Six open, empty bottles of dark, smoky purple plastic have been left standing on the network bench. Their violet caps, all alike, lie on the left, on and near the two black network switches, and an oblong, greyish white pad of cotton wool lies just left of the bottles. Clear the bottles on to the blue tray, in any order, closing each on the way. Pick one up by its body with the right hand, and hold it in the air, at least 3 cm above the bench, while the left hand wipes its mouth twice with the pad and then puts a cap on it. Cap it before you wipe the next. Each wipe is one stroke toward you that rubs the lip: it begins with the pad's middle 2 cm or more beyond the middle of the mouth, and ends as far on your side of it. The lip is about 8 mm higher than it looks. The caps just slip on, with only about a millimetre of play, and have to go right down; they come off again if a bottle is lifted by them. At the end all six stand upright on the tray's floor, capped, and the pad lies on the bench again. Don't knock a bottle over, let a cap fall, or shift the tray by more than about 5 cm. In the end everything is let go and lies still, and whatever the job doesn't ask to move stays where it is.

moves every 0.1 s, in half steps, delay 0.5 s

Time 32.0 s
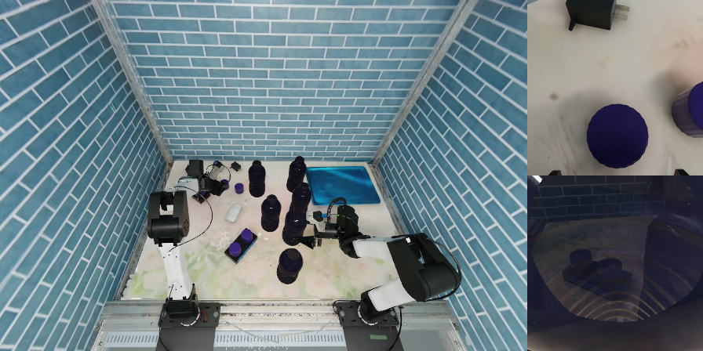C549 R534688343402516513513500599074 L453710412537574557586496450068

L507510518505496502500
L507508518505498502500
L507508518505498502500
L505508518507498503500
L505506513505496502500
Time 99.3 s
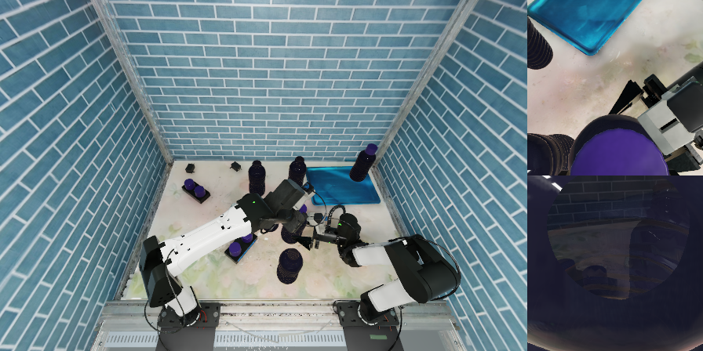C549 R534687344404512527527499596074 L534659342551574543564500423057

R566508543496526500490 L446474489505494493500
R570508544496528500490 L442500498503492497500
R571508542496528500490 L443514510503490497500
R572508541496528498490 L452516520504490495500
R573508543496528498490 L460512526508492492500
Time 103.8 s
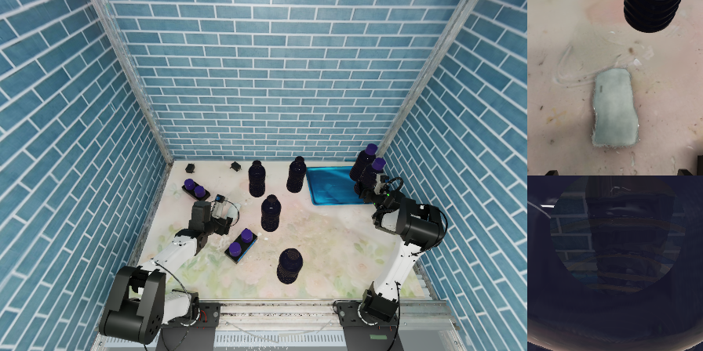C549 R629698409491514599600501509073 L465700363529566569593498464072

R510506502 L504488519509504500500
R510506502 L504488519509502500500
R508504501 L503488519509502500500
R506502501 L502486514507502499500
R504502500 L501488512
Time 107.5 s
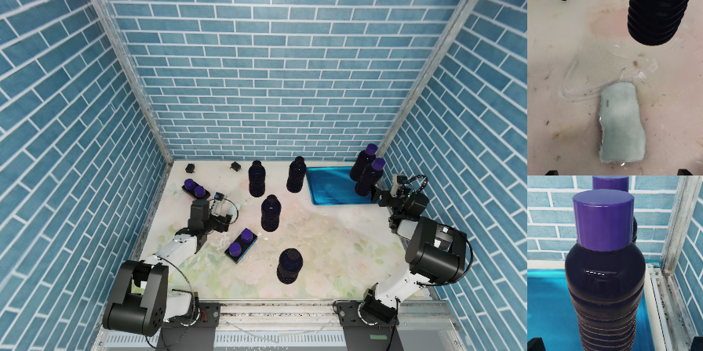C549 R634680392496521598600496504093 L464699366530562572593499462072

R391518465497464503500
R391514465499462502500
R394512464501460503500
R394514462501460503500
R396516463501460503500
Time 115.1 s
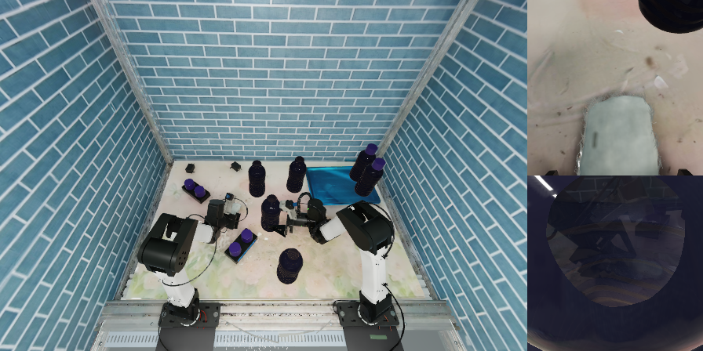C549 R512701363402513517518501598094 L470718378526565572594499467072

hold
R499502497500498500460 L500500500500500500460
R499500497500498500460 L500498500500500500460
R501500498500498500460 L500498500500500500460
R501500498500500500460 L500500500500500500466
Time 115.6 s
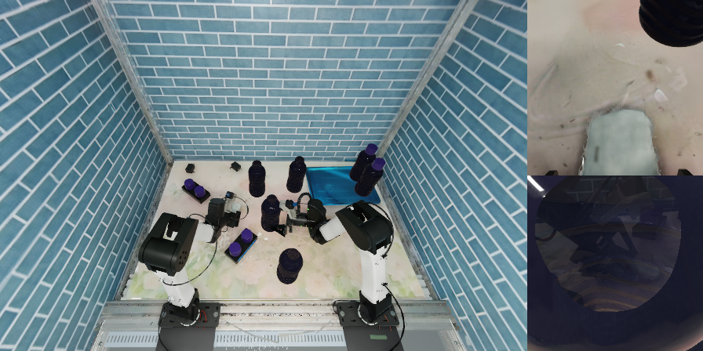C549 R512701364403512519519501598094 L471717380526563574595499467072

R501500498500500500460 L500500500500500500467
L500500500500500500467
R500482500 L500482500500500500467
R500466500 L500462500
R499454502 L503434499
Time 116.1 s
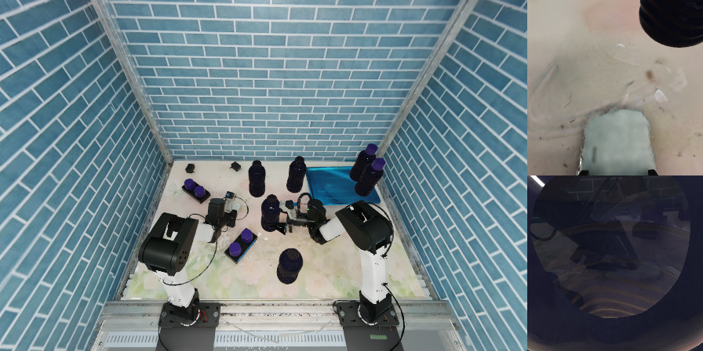C549 R512701364403512518519501598075 L471716380526563574595499467034

R500444504500502500490 L505410498
R499442506504504502490 L509410495
R499448513504508502490 L514420489
R499456517502512501490 L516434483490500502490
R499458522502516501490 L519434482489500504490
R500460520504514502490 L512452483490500502490
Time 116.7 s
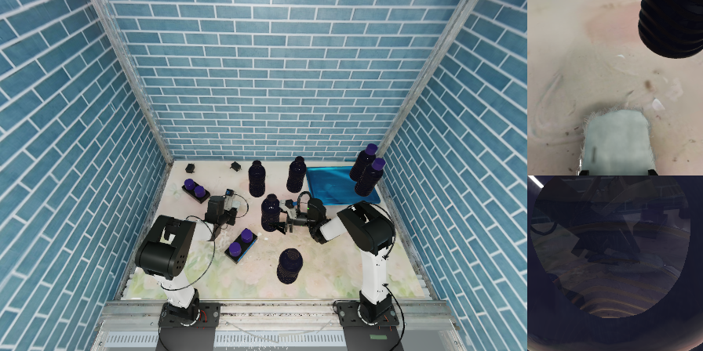C549 R512699364403513518519502598074 L471711381526562574595499468034

R500458520505514502490 L514448484492500503490
R499458522505514502490 L514446482490500502490
R501456522505516502490 L524428485492500503490
R500456520505512502490 L517438486
R500456520507512505490 L516438483
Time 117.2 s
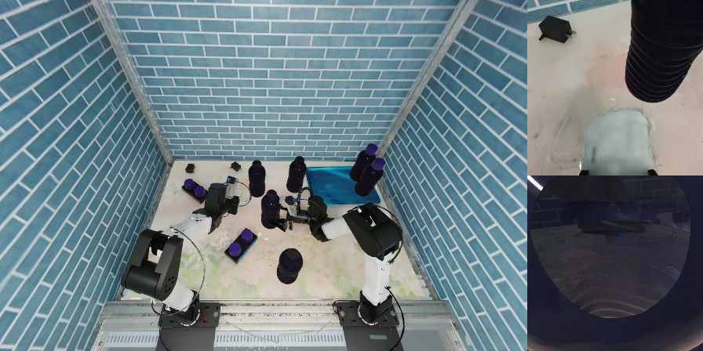C549 R512695365404514522523503597074 L475692383527559576594500467034

R502456521507512505490 L517442481495500502490
R502456521507514505490 L525430483495500502490
R501456518507512503490 L517440486
R499454517507510503490 L518442484
R499454517507510503490 L522444481492500503490
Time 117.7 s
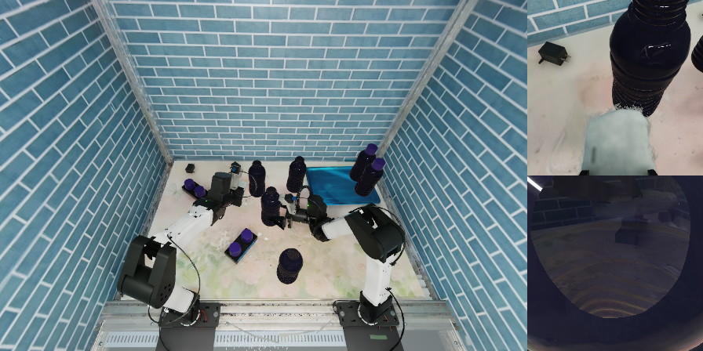C549 R512694367405515529529503596074 L480680384528559576594499466034

R500454520508512506490 L531428483492502503490
R502456516508510506490 L522448486495500502490
R501456512508508506490 L522466486491500505490
R500456509508506506490 L523478482486498507490
R501456507508504506490 L535458485488500508490
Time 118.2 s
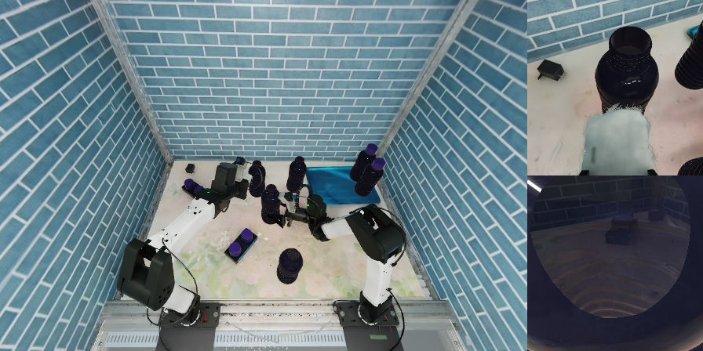C549 R512693369407516534535503594074 L486668384528559576594499465034

R499456506509502504490 L524464486491500505490
R499456506509502504490 L522466486491498505490
R499462506509502504490 L526472485488498508490
R500476504505502502490 L541462487488500508490
R499496502 L553468484489500506490
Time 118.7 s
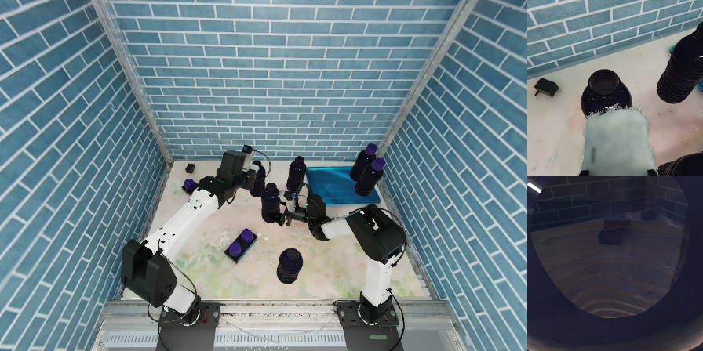C549 R512693371409517537538504592074 L494653384530558576593499463034

L556484481488498508490
L554522482487498510490
L546546485486496511490
L529556489487494510490
L511550494490494507490
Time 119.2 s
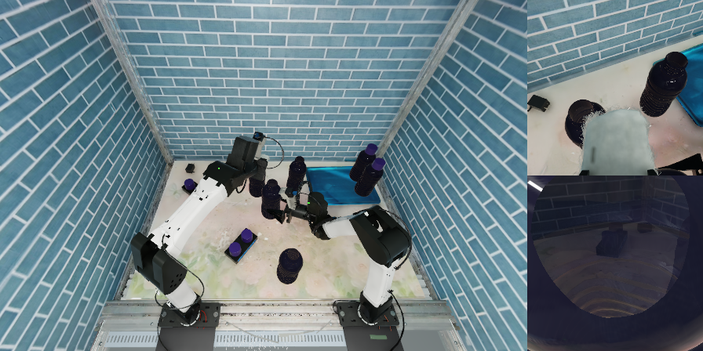C549 R512687372409513539539501592074 L503640385532557575592498462034

L500540496496496505490
L495538496496496505490
L496534494
L498514495
L498514495
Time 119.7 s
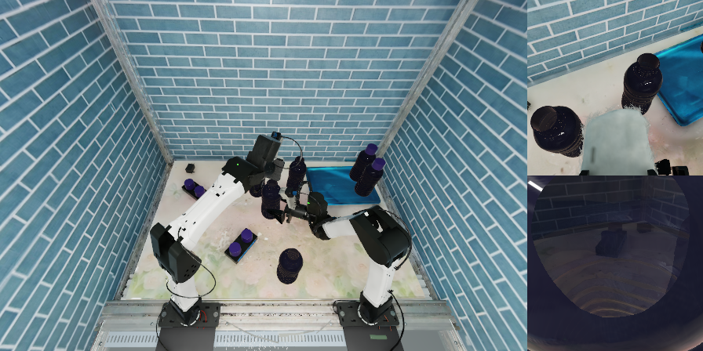C549 R512687372409513539539500592074 L515641383532561573592499461034

L496516494
L494520493
L492518492
L493508490
R500496500 L492502488
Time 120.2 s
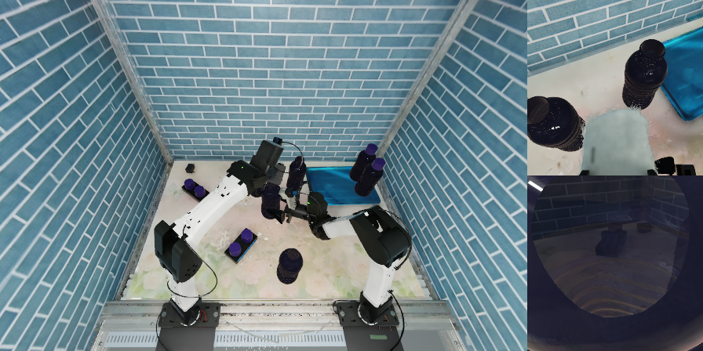C549 R512687372409513539539500592074 L516647383530563571593499462034

R500494500 L493500486
R500494500 L491500485
R500494500 L491500485
R500494500 L491500485
R501494503 L493502490
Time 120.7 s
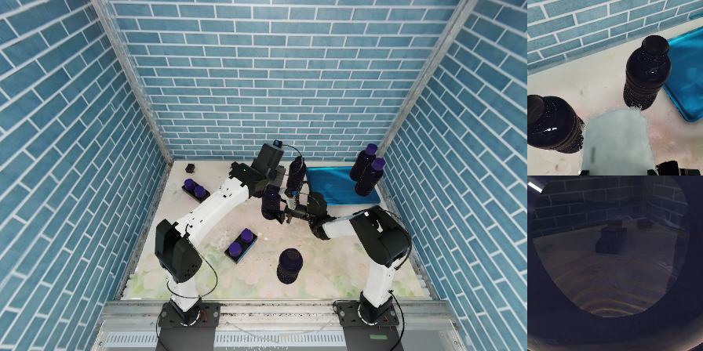C549 R512688372409515539540502592074 L516651384529563572593499463034

L496504494
L497508497
L497508497
L497508497
L497506497
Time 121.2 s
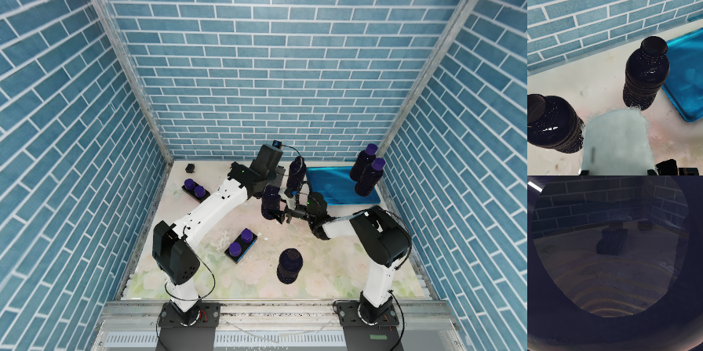C549 R512688371409514539539501592074 L516650383530562572593499463034

L497506497
L497506497
L496506498
L498506499
L498506499
L498506499
L498506499
L498504499
L498504499
L498504499
L500504500
L500504500
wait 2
L496504479
L494504460
L488504433
R501496503 L491502417
R502496505 L491502411
R502496505 L491504411
R503496503 L491506413
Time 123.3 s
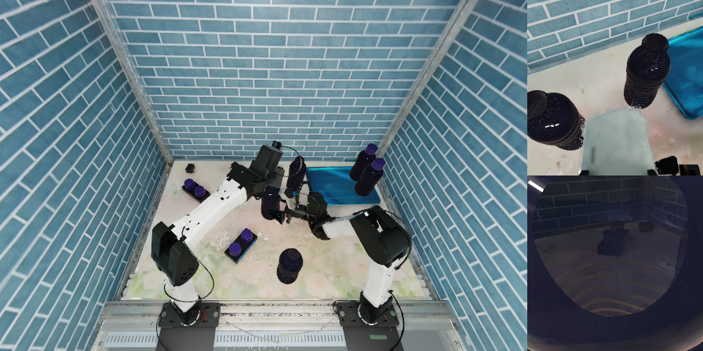C549 R512688371408514537538501593074 L515650382529563572593500463034

R501496503 L487508416
L490488439
L492466464
L497440501
R503512493 L507402529508494492490
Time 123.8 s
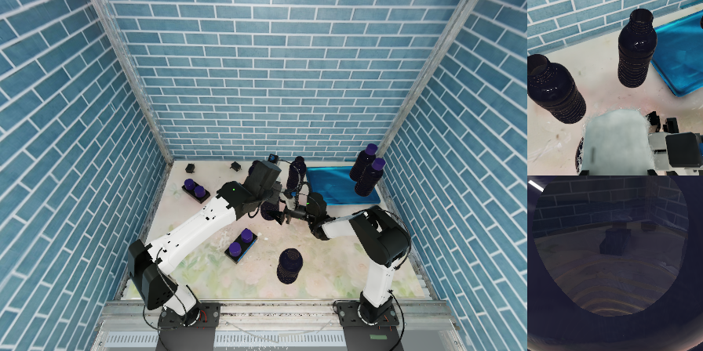C549 R511688371408514537538500593074 L512650365530563572592500462034

R502516490495498496490 L518408563511496490490
R501516492 L520440583510496493490
R501516492495498496490 L521478595
R501516492 L531488599505502498490
R501516492 L535486599509506495490
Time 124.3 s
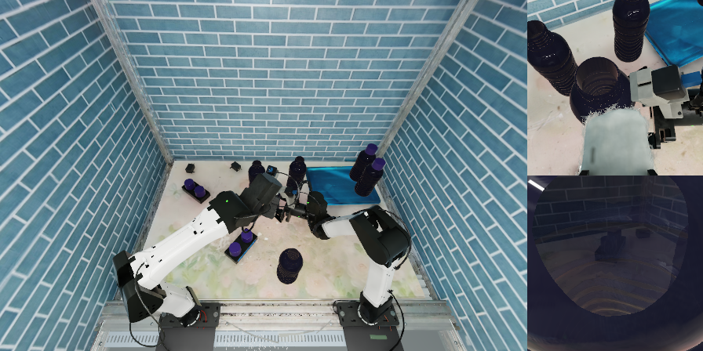C549 R511685372409511539540499592074 L510647353528567569592501461034

R501512492 L535478599510506491490
R501510492 L536482597513506490490
R500504496 L536484592513506490490
L532484571513506490490
L530486555516506489490
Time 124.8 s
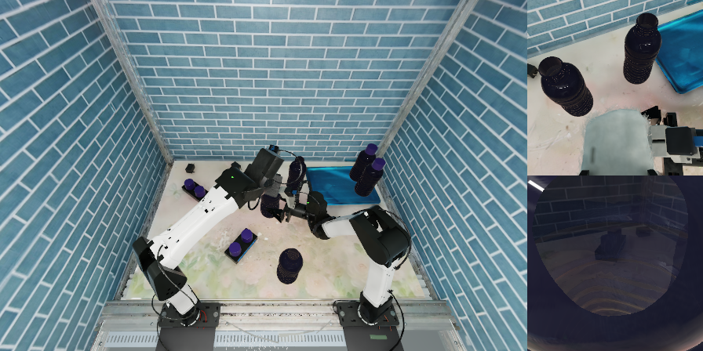C549 R512686372409512539540500592074 L511642368525568569594501465034

L527488543518504488490
L526490531519504487490
L521498522518502488490
L517486516519502487490
R499490502 L514470513520502485490
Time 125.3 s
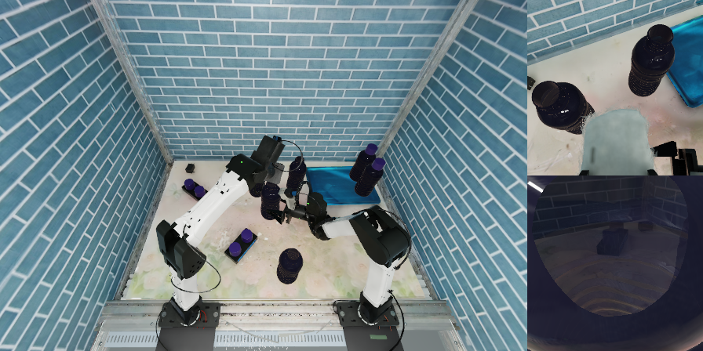C549 R512688371409514538539501592074 L513646381525570567593502464034

R498484504507500505490 L511470509519502487490
R498484504507500505490 L510474507516502489490
R498484504507500505490 L509476509515502491490
R498486504505500504490 L510482507512500492490
R498488504 L511490505511500494490
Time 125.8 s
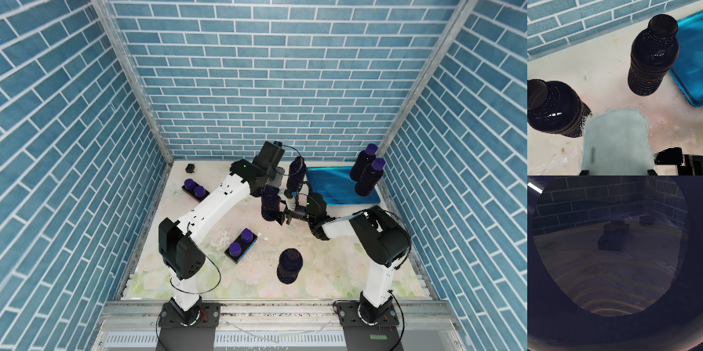C549 R512689371409516538539503592074 L514653382525570567593502463034

R498490504 L511492505510500493490
R498490504 L511492505509502495490
R498490504 L511492505506502496490
R499492502 L510494507506502496490
R499494502 L510494507506502496490
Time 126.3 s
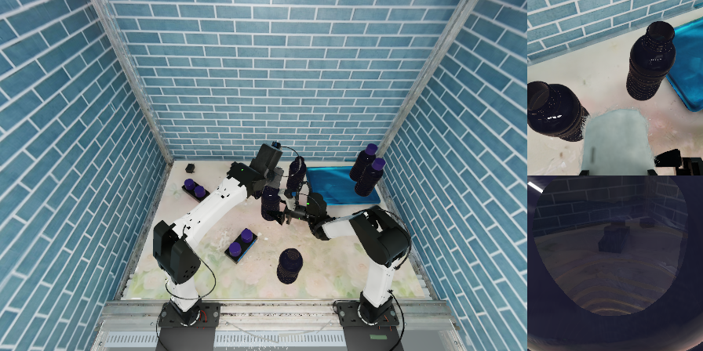C549 R512689371409515538538502592074 L514652382527566570593500463034

R499494502 L511496505505502498490
R499496502 L509496504
L509498504
L507500503
L505502502
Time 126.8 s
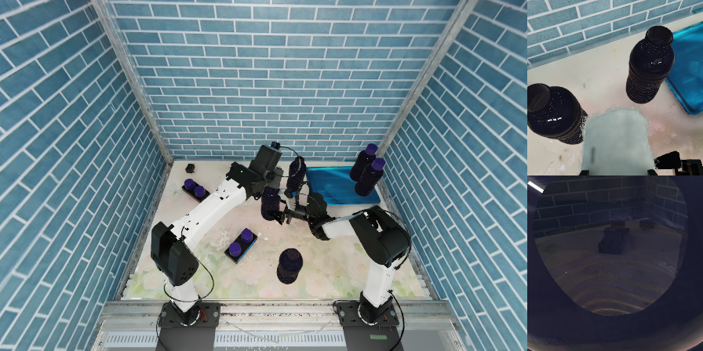C549 R512688371409514538539502592074 L514651382528565571593500463034

L504502502
L503502503
L501502503
L501504503
L501504503
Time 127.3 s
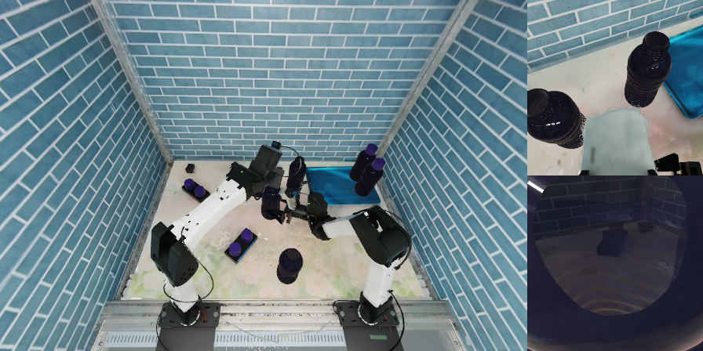C549 R512687371409513539539502592074 L515650382529563572593500463034

hold
hold
L499504502
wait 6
L497502481
L493502462
L488502433
R499494502 L483496405
R502492505 L481494389
R504492511499508502490 L480496386
R504494511498508504490 L477500389494500499490
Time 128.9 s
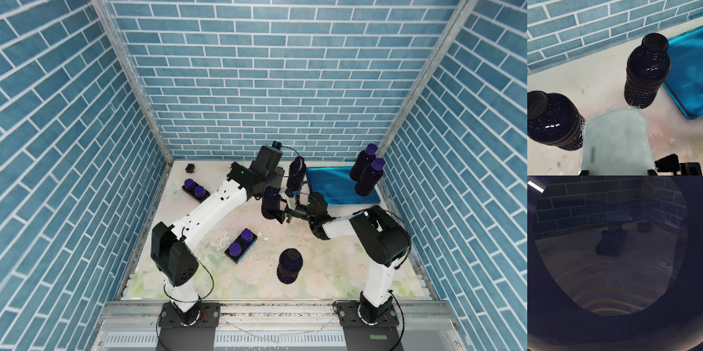C549 R512688372409514538539501592074 L515651382529562573593500463034

R503496508497506501490 L468504394493498501490
R503498503 L468478420494496504490
L471452448494496504490
R502502496 L454446471497494503490
R502506495 L439442480
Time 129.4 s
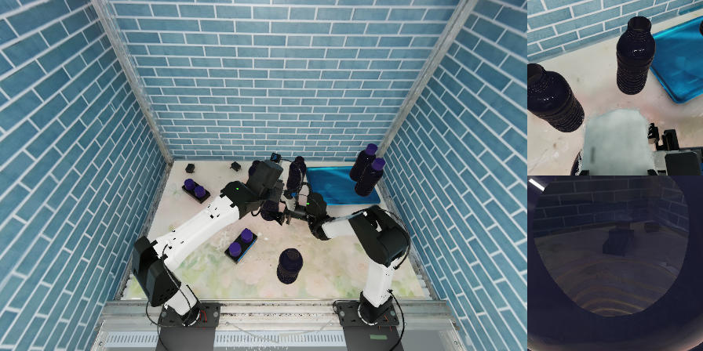C549 R511688370408513536536499593074 L515650367531560573592500461034

R501514492 L423460492503496497490
R502518490495498496490 L410462501508496492490
R502520490495498496490 L412484511510498491490
R502520490495498496490 L427504518510502491490
R501520492495498496490 L450512524510504491490
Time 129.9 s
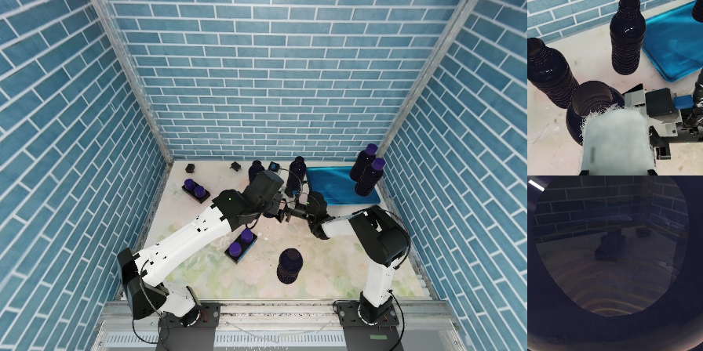C549 R511685372409511539540499592074 L511648356529565570592501461034

R501518492495498496490 L464512532514506489490
R501516492 L472508538519506487490
R501512494 L474502539522506486490
R500506496 L479500543524506486490
L482500547524506486490
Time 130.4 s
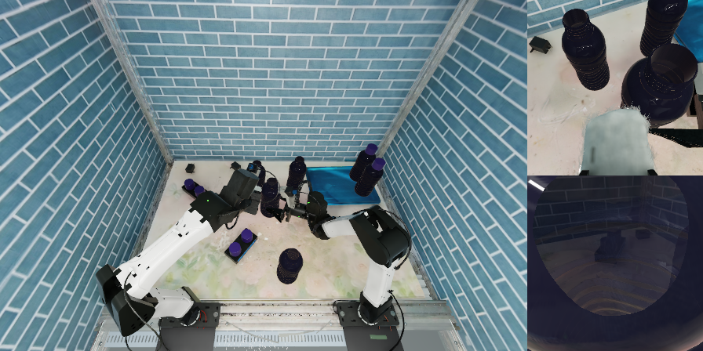C549 R512685372409511540540500592074 L494654357524569569594502466034

L484500546524506486490
L483506547523506488490
L486514551522506490490
L488518552522506490490
L488522552521506492490
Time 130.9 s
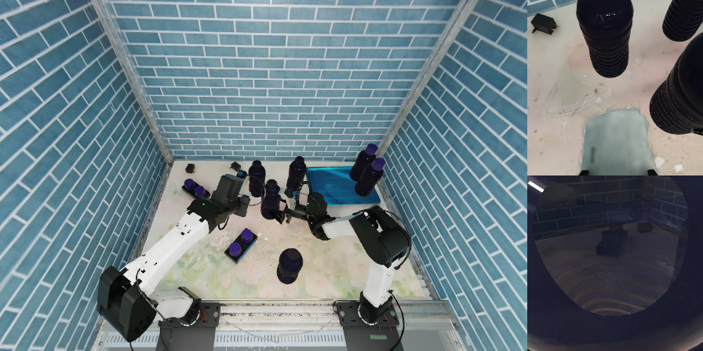C549 R512687371409513539539501592074 L485669363523571567594501466034

L486520551524506491490
L488516552524506491490
L488518552524506491490
L489520554523506493490
L488518552525506493490
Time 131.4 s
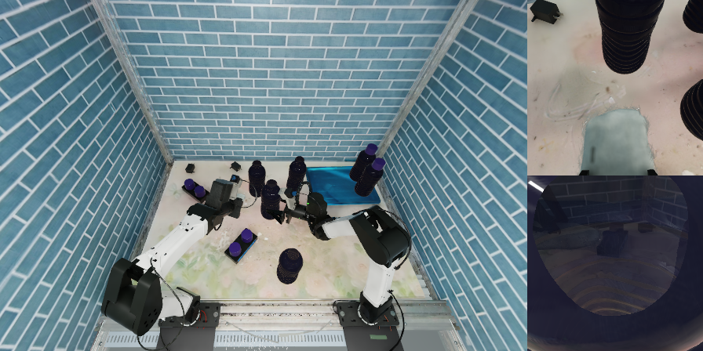C549 R512687371409513539539501592074 L478682369524571566594499466034

L492522549525506493490
L493524545525506493490
L495522546525506493490
L498524543525506493490
L502526540527506494490
